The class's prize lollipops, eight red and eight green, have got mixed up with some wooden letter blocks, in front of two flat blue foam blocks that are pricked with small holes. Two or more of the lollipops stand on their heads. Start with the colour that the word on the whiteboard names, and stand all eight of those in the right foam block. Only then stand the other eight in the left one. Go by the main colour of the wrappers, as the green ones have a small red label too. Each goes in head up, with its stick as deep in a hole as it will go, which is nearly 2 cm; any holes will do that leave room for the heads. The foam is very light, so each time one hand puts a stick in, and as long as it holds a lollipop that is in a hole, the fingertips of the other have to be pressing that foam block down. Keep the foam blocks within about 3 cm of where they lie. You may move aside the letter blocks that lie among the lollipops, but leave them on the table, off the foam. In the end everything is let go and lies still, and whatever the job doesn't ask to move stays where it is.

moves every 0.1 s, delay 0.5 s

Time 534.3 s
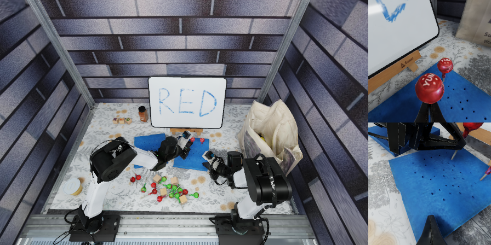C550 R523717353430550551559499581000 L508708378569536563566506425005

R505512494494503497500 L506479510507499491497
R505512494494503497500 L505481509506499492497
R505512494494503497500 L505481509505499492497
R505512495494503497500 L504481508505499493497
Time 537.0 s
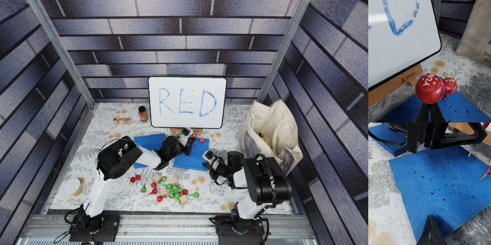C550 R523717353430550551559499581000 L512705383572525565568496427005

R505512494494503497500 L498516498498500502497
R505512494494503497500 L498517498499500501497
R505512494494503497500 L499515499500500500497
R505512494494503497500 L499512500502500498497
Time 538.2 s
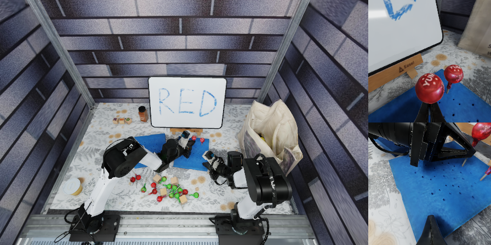C550 R523717353430550551559499581000 L512711383572524565568496427005

R504512493494502498500 L497519496498501506497
R504512493494502498500 L498519496498500506497
R504512493494502498500 L497518496498500506497
R504512493494502498500 L497518496498500505497
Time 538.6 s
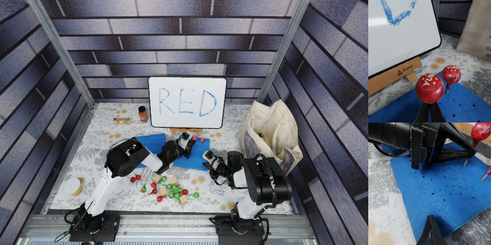C550 R523717353430550551559499581000 L513711383573518566567498426005

R504512493494502498500 L497518496497500505497
R504512493494502498500 L497517496496500505497
R504512493494502498500 L497517497496500505497
R504512493494502498500 L497517497496500504497
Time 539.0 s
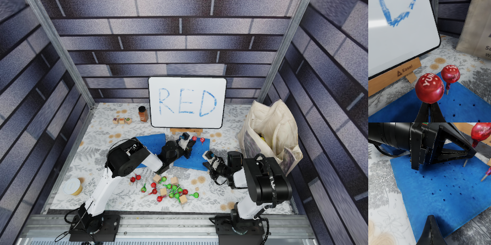C550 R523717353430550551559499581000 L513711383573518565567500425005

R504512493494502498500 L497517497496500504497
R504512493494502498500 L497516497496500504497
R504512493494502498500 L497515498496500504497
R504512493494502498500 L497515498496500504497
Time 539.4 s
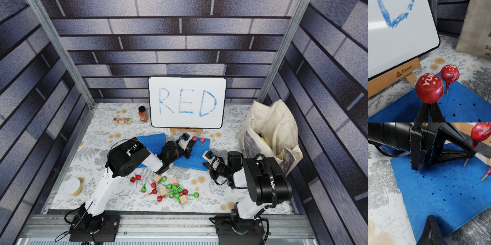C550 R523717353431550551559499581000 L513711383574517565566501425005

R504512493494502498500 L497515497496500504497
R504512493494502498500 L497514497496500504497
R504512493494502498500 L497514497496500504497
R504512493494502498500 L497514497496500504497
R504512493494502498500 L497514497496500504497
R504512493494502498500 L497514497496500504497
R504512493494502498500 L497514497496500504497
R504512493494502498500 L497514497496500504497
R504512493494502498500 L498510498497500503497
R504512493494502498500 L500505499498500501497
R504512493494502498500 L499505498
R504512493494502498500 L498505498
R504512493494502498500 L496506497
R504512493494502498500 L496505496
R504512493494502498500 L496506496
R504512493494502498500 L497504497
R504512494494502498500 L499496499
R504512494494502498500 L500497499
R504512494494502498500 L501498499500501500497
R504512494494502498500 L501499499
R504512493494502498500 L502501500
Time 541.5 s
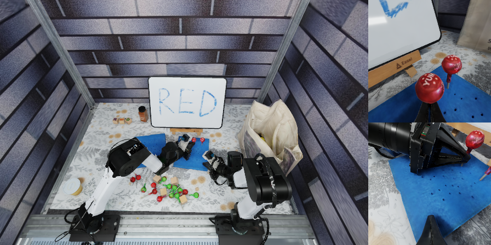C550 R523717353430550551559499581000 L512714382573521565567501425005

R504512494494502498500 L503502501499501500497
R504512494494502498500 L504503502
R504512493494502498500 L504505502499501501497
R504512493494502498500 L503505501
R504512493493502498500 L503505501
R504512493493502498500 L502505500
R504512493493502498500 L502505500
R504512493493502498500 L502505500
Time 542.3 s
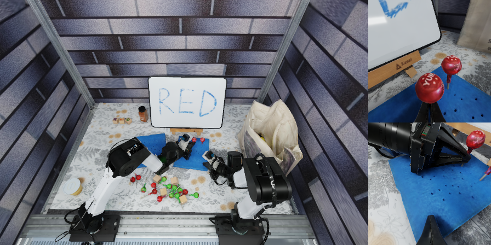C550 R523717353430550552559499581000 L512714382573521565567501425005

R504512493493502498500 L502505500
R504512493493502498500 L502505500
R504512493493502498500 L502505500
R504512493493502498500 L501505500
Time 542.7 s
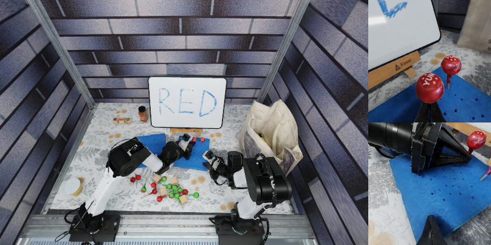C550 R523717353431550552559499581000 L512714383573521565566501425005

R504512493493502498500 L502505500
R504512493493502498500 L502505500
R504512493493502498500 L502505500
R504512493493502498500 L501505500
R504512493493502498500 L501504500
R504512493493502498500 L501504499
R504512493493502498500 L501505499
R504512493493502498500 L501505499
R504512493493502498500 L501505499
R504512493493502498500 L501505499
R504512493493502498500 L500506499
R504512493493502498500 L501506499
R504512493493502498500 L501506499
R504512493493502498500 L501506499
R504512493493502498500 L500506499
R504512493493502498500 L501506499
R504512493493502498500 L501506499
R504512493493502498500 L501506499
R504512493493502498500 L501506499
R504512493493502498500 L501506499
R504512493493502498500 L501506499
R504512493493502498500 L500506499
R504512493493502498500 L500506499
R504512493493502498500 L501506499
R504512493493502498500 L501506499
R504512493493502498500 L501506499499500501518
R504512493493502498500 L500506499499500501518
R504512493493502498500 L500506499499500501514
R504512493493502498500 L502506497
R504512493493502498500 L502506497
R504512493493502498500 L502506496
R504512493493502498500 L499504494
R504512493493502498500 L496502491
R504512493493502498500 L487494483
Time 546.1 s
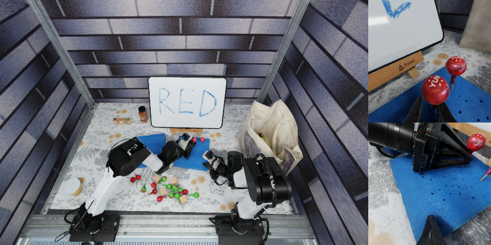C550 R523717353431550552559499581000 L512714384572521566568502426021

R504512493493502498500 L478487476498502502500
R504512493493502498500 L472480472496503507500
R504512493493502498500 L471475474495505510500
R504512493493502498500 L473472476494507513511
R504512493493502498500 L474465480494508513510
R504512493493502498500 L475462484494508513509
R504512493493502498500 L475461486494508513500
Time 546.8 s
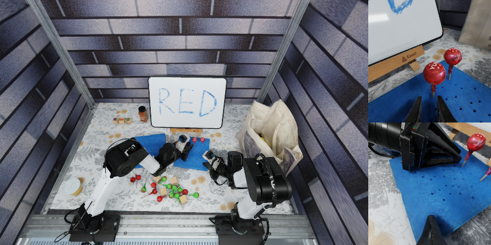C550 R523717353431550552559499581000 L507715379571525566568501426021

R504512493493502498500 L476460485495509512500
R504512493493502498500 L477459485495509512500
R504512493493502498500 L479458487496509511500
R504512493493502498500 L481457490496509510500
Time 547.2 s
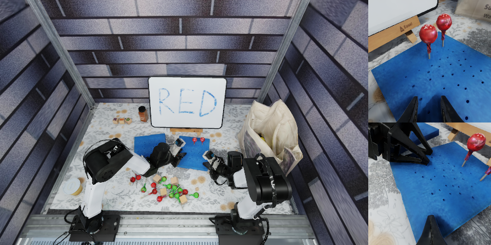C550 R523717353431550552559499581000 L496717369566550556563504422032

R503512493493502498500 L482457492497509510500
R504512493493502498500 L482457493497508510500
R504512493493502498500 L482457493498508510500
R504512493493502498500 L481459494498508510500
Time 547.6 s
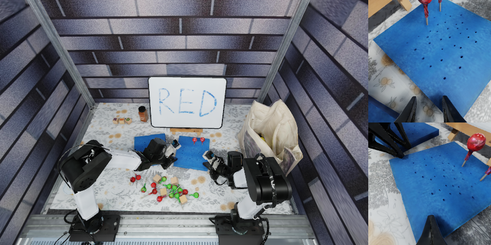C550 R523717353431550552559499581000 L484717361555573541556505417035

R504512493493502498500 L479461495498508510500
R504512493493502498500 L478464496499508510500
R504512493493502498500 L479466497499508511500
R504512493493502498500 L479469497499507511500
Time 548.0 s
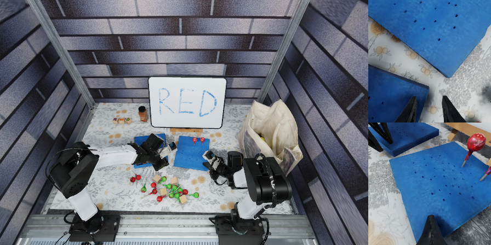C550 R523717353431550552559499581000 L473716353539589524548503412035

R504512493493502498500 L479472498499507512500
R504512493493502498500 L477478497498507512500
R504512493493502498500 L477483497497507513500
R504512493493502498500 L480484499498506511500
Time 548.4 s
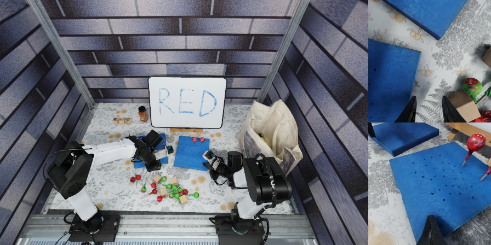C550 R523717353431550552559499581000 L463714346521598508540499408035

R504512493493502498500 L487484504501504507500
R504512493493502498500 L492485508503503504500
R504512493493502498500 L496486511505503502500
R504512493493502498500 L499487513506502500500
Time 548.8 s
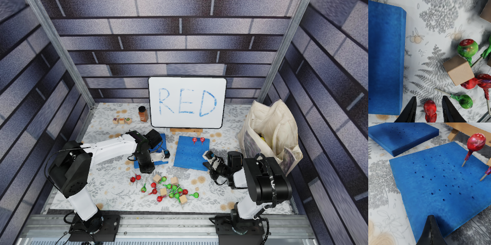C550 R523717353431550552559499581000 L453712340501600495532495405035

R504512493493502498500 L502487514507502499500
R504512493493502498500 L504488515507501498500
R504512493493502498500 L507488517508500496500
R504512493493502498500 L507489516508500496500
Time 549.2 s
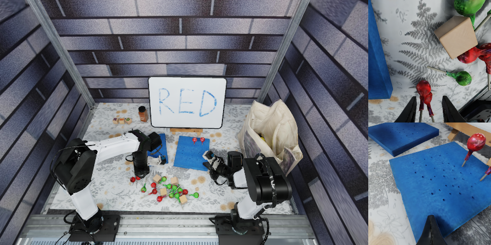C550 R523717353431550552559499581000 L445711334484597484528489405035

R504512493493502498500 L507490516508501496500
R504512493493502498500 L507490516508501496500
R504512493493502498500 L509490517509500495500
R504512493493502498500 L511490518510500493500
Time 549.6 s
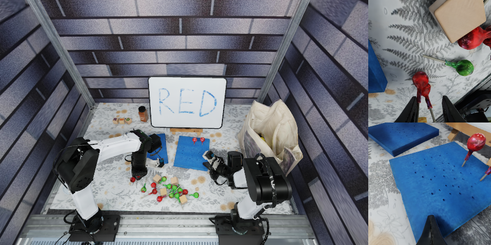C550 R523717353431550552559499581000 L441711333476595480526487404035

R504512493493502498500 L513490519511499492500
R504512493493502498500 L514490519511499492500
R504512493493502498500 L514490519511499492500
R504512493493502498500 L514490519511499492500
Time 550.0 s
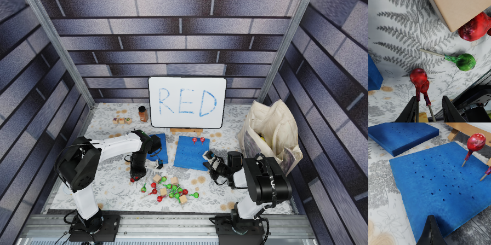C550 R523717353431550552559499581000 L439711331471593478525485404035

R504512493493502498500 L514491518510499492500
R504512493493502498500 L512492515509499493500
R504512493493502498500 L508494511506499495500
R504512493493502498500 L504497506503499497500
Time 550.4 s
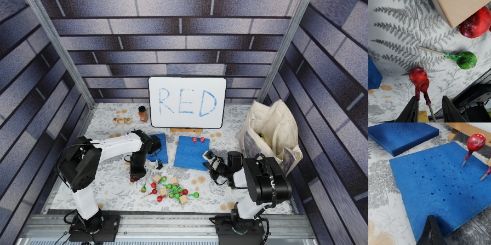C550 R523717353431550552559499581000 L439711331470593478525485404035

R504512493493502498500 L501500502
R504512493493502498500
R504512493493502498500
R503512493493502498500
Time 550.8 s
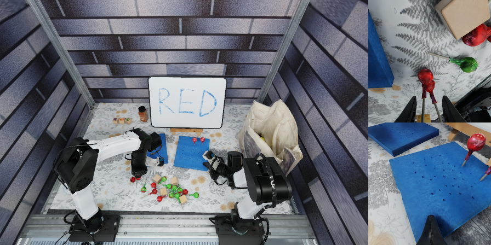C550 R523717353431550552559499581000 L441709335475596485524491403035

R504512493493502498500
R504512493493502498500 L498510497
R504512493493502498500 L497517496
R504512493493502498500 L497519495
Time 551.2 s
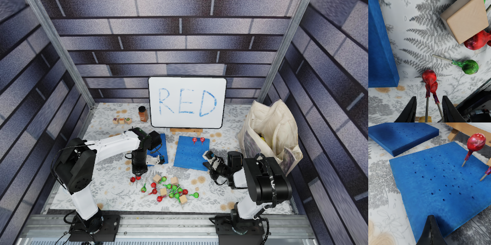C550 R523717353431550552559499581000 L442709336477596487524492403035

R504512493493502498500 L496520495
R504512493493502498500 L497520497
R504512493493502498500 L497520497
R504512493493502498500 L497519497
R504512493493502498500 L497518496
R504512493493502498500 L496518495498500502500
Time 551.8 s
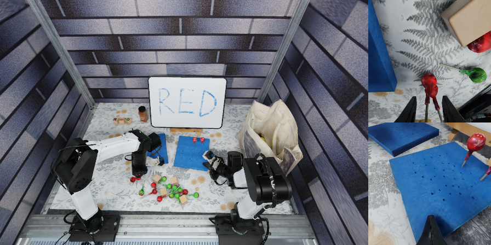C550 R523717353431550552559499581000 L442712336478597487524493403035

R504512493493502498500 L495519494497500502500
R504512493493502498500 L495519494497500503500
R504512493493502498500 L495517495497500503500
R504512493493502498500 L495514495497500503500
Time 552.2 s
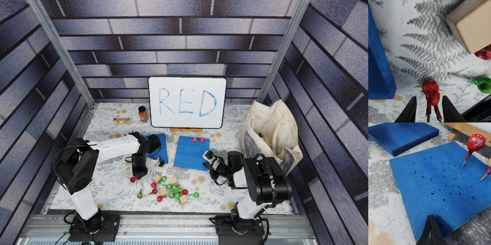C550 R523717353431550552559499581000 L442715336479597489524494403035

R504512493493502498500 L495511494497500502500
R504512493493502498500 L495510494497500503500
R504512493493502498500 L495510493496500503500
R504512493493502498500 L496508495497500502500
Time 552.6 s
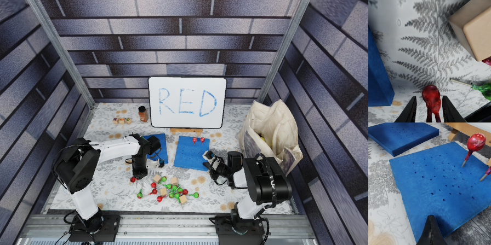C550 R523717353431550552559499581000 L442717336479597489524494403035

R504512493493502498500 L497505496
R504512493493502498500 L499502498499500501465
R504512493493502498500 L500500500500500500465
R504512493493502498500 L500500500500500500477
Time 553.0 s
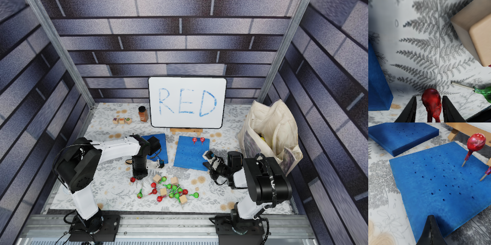C550 R523717353431550552559499581000 L441719336479597489524494403035

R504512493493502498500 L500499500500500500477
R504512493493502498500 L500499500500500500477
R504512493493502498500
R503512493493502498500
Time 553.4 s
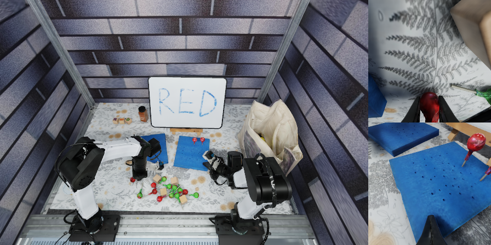C550 R523717353431550552559499581000 L440721334477596487525492403025

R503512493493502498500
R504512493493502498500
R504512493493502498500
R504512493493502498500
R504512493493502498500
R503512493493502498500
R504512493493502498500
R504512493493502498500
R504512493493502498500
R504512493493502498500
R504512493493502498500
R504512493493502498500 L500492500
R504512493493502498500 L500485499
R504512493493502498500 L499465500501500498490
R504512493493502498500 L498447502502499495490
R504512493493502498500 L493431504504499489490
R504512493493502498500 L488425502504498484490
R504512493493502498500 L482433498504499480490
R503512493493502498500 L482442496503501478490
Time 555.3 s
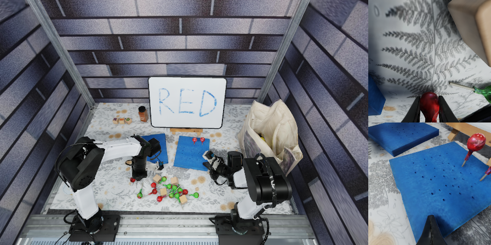C550 R523717353431550552559499581000 L440719334476596485525491403025

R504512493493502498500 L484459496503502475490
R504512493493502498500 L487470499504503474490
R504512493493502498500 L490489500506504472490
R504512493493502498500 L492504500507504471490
